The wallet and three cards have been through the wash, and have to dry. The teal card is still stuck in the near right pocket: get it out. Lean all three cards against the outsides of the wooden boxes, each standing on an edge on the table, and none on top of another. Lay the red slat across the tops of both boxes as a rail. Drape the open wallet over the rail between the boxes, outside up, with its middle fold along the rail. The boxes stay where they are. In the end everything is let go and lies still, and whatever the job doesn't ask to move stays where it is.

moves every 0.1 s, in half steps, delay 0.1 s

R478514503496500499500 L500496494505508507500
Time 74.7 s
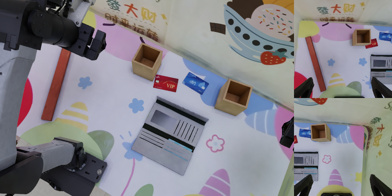C572 R586629270519589541590501456093 L464627330520588542590500456093

R454530508491500499500 L502494489508516512500
R437548507489502500500 L504496480512522517500
R437554501491506499500 L503496473515524518500
R444554498493510498500 L503494471517526519500
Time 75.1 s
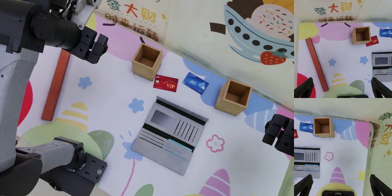C572 R576638272516592535592499461093 L465628326519589542584508447093

R468534499497512497500 L502490482515518514500
R469534502499512498500 L504496482517518513487
R464540506499512498500 L507504478517520513487
R451556504496510501500 L511510471520524514492
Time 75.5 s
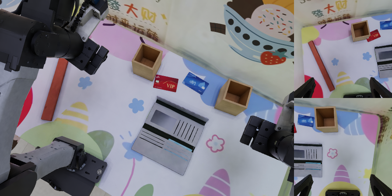C572 R568646273517594531592497460093 L467630322517588545577516438081

R463538502498508501500 L507498483518518510500
R467540503498510501500 L509502482520518510488
R463542504498510501500 L514508478520518510488
R451556504496508501500 L519520468521522512494
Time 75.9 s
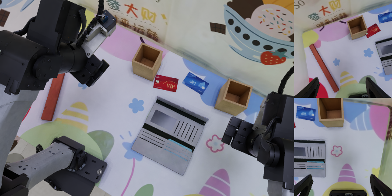C572 R562653273516595527591497459093 L468632317518586548569523432069

R463542502498508501500 L512506479517516507500
R465542504497510503500 L512508479519514506488
R464548506497510503500 L517516475519516506488
R453562506491508505500 L525530462520522508493
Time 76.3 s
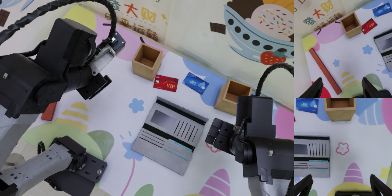C572 R553662274513596524591498459093 L472637309520584550556532424058

R463550502492508503500 L515516476517514505500
R463550504491508503500 L516516478518510502488
R461554505491508505500 L521522474518510502488
R451568504487508506500 L528536459517516505493
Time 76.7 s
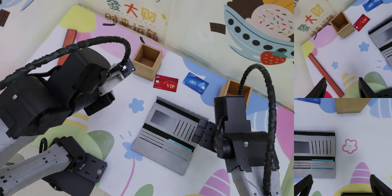C572 R547669275511597520591498459093 L475642304522582552546538420046

R464556500489508504500 L516522473515508501500
R460554501490508508500 L516522478515506499488
R456556503491508510500 L519528474515506499488
R445570500485506512500 L530540458515514501493
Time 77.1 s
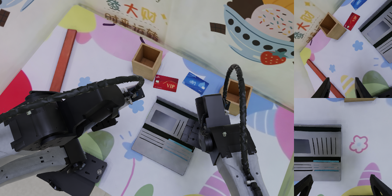C572 R540680276508599514591498458093 L480650295526581553531545416035

R458556496486504509500 L521526474513506500500
R461556497486506509500 L519526476512504498488
R459560497489506510500 L523530475512504498488
R452576496484504510500 L532546459511514502493
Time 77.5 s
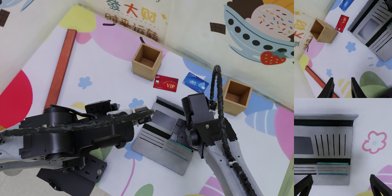C572 R534688277505599509590500457093 L483655289530580553522548415023

R463560492486504509500 L524532472509508501500
R478532493491504505500 L526532476509506501488
R490508495497504503500 L530534470509510501489
R495502493 L536546458510516503494
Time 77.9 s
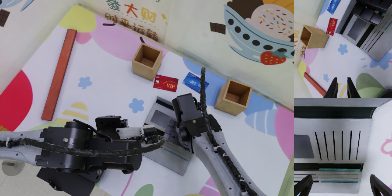C572 R530695277502600505590501457093 L487662282531580552509551415012

R497502491 L539552455510520505489
R498502488 L542552456510520505489
R498502488 L541546460508518504500
R500502489 L545544459508522504500
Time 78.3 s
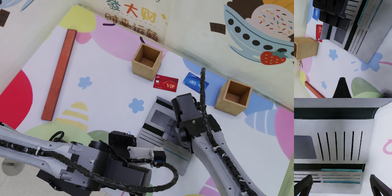C572 R529695277501600505590501456093 L492673273531581550491555417000

R503502490 L547546458508524506500
R502502493 L543540464508524506500
R501502496 L544544463508526510500
L544544463506526511500
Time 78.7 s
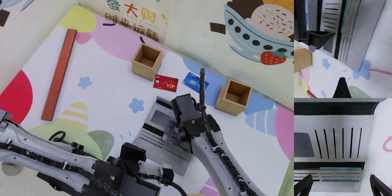C572 R530695276501600503590500456093 L498680267532581548478556420000

L539540465504524511500
L538536470501516508500
L538528474498508505500
L536522477
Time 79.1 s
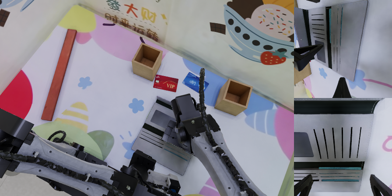C572 R530695276501600503590500456093 L503688263530583547466556424000

L537514479496502499500
L533506480495500498500
L528506484
L524506485
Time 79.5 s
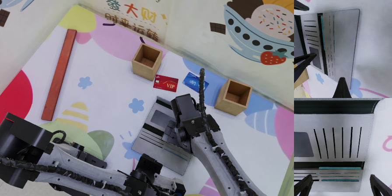C572 R530695276501600503590500456093 L507691260529584546465554424000

L523506488496500499500
L523504488
L523504488
L518500490
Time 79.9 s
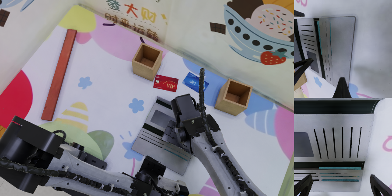C572 R530695276501600503590500456093 L509693259529584545464553423000

L513498494
L509494495
L509494495
L509494495
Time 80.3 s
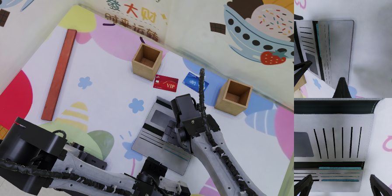C572 R530695276501600503590500456093 L510693258529584545464553423000

L509494497
L506496498
hold
hold
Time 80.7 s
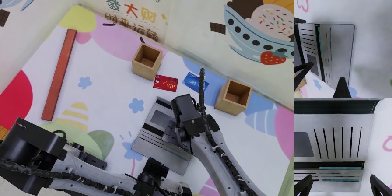C572 R530695276501600503590500456093 L511693258530584544465553423000

hold
R501510502
R501518504
R501526504
R500528506
R500526506
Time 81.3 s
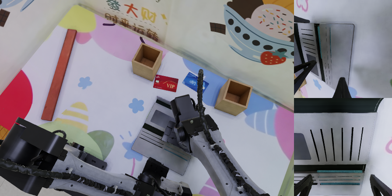C572 R530699276502600501590499456093 L511693258530584544465553423000

R501522508
R500518506
R500516506
R501510504 L501500502
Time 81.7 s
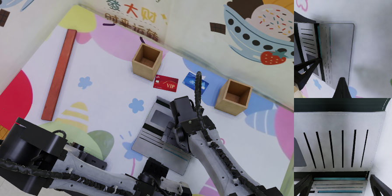C572 R529701276502600502590499456093 L510693258530584544465553423000

R501506502 L503502501
R499502498 L505508507
R498498494 L508514510500498500500
R496498489 L512520517
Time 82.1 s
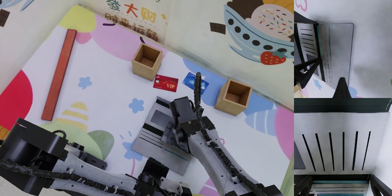C572 R529702276502600502590500456093 L511693258529585545464553423000

R493498486 L512526521
R495498485 L512530521
R495498487 L508536523
R497500486 L503538516
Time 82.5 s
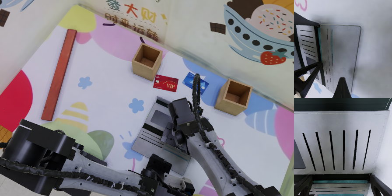C572 R529702276503600504589499455093 L513697261529584545465553423000

R497502486 L501536508
R497502486 L497528503498502501500
R497500486 L494522502
R497500486 L478526499494500508500
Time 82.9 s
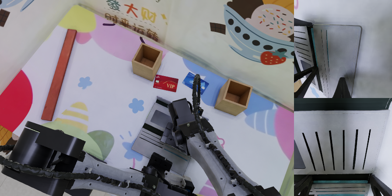C572 R529702276503600504589500455093 L514700262529585544464552423000

R498500488 L468532499492500513500
R498500488 L461536499491500518500
R498500488 L458536500492500520500
R498500488 L453538499493500522500
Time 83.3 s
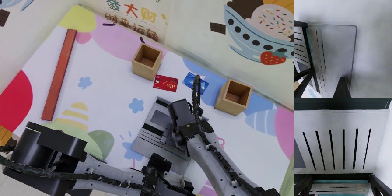C572 R529702275502600505589500455093 L513701261528586543463551422000

R499502490 L449542499491500524500
R501502491 L446546498491500524500
R501502491 L443548494490500525500
R502500493 L439552494488500527500
R502500493 L437554495487500530500
R502500493 L437554495487500530500
R502500493 L436552493487500530500
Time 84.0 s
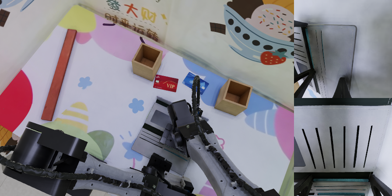C572 R529702275502600504590500455093 L513701261528586543463551422000

R502500495 L436552493489500529500
R502500495 L437552495489500529500
R502500495 L437552495487500530500
R502500495 L437552495487500530500
R502500495 L437552495489500529500
R502500495 L436552493489500529500
R501500496 L437552495487500530500
R501500496 L437552495487500530500
R501500496 L436552493487500530500
R501500496 L436552493487500530500
R501500496 L437552495489500529500
L437552495489500529500
L437552495487500530500
L437552495487500530500
L436552493487500530500
R501500497500500500483 L436552493487500530500
R501502497500500500483 L437552495489500529500
R501502497500500500489 L437552495487500530500
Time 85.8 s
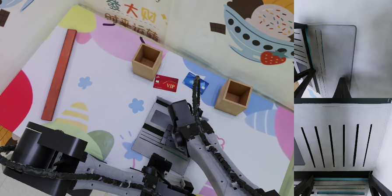C572 R528702275501600504590501456085 L513701261528586543463551422000

R502504499499500498492 L437552495487500530500
R503500503505500496492 L437552495487500530500
R505498509509500495492 L436552493487500530500
R507496514513500494490 L436552493487500530500
R509494520514502493490 L437552495489500529500
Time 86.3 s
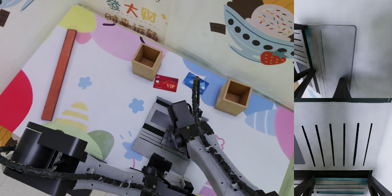C572 R529702274502600505590500456085 L513701261528586543463551423000

R509494526514502493490 L437552495489500529500
R512494534514502493490 L437552495487500530500
R514492540514502493490 L437552495487500530500
R518492547516502492490 L436552493487500530500
R520490552518502492490 L436552493486500528500
R522486558520502491490 L437552495487500530500
R526484569522502490490 L437552495487500530500
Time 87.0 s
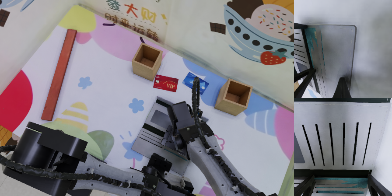C572 R529702274502600505590501457085 L513701261528586543462551423000

R531482578525502487490 L437552495487500530500
R534474586533502484490 L436552493487500530500
R538464591540502480490 L436552493486500528500
R540448596549502477490 L437552495486498528500
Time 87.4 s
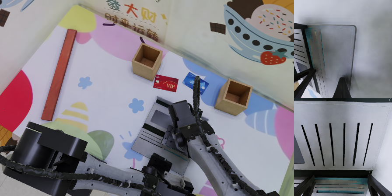C572 R529702274501600504590501457085 L513701261528586543462551423000

R541432600556502472490 L437552495486498528500
R541434600556502472490 L436552493486500528500
R538438597553504475490 L434554493487500530500
R534446592548508481490 L432554492488500532500
R529452589545508482490 L431556490486500532500
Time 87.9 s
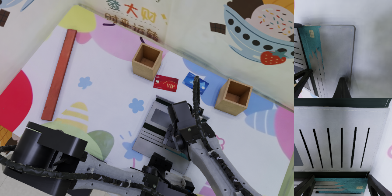C572 R531700276506599510591498459085 L514701262529585543464552423000

R527452588543506485490 L429556491486500532500
R524454587542506487490 L431554490486500532500
R521456584540506488490 L431554490486500532500
R517462579537506491490 L431556490486500532500
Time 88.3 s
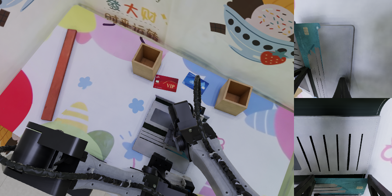C572 R533697279511598515591496459085 L514701262529585544464552423000

R505474564528506496490 L431554490486500532500
R491496535516502503490 L431554490485500531500
R486510513505500507490 L431552490485500531500
R485512505500500506490 L431552490485500531500
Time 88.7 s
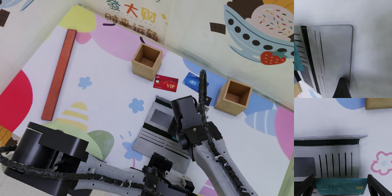C572 R536692287516594529590498456085 L514701262529585544463552423000

R487514498498500505490 L431552490485500531500
R489514493496500506490 L431552490485500531500
R493512492495500504490 L431552490485500531500
R495510491 L431552490485500531500
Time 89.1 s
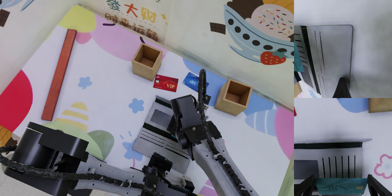C572 R535693288514595529590500456085 L514701262529585544463552423000

R497508491 L431552490485500531500
R499506492 L431552490485500531500
R499504492 L431552490485500531500
R502504493 L431552490485500531500
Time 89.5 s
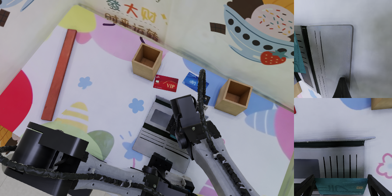C572 R534694287513595528590500456085 L514701262529585544463552423000

R501502496 L431552490485500531500
L431552490485500531500
L431552490485500531500
L431552490485500531500
R496490506509502495490 L449538492489500523500
R490482514520502491490 L466524495493500515500
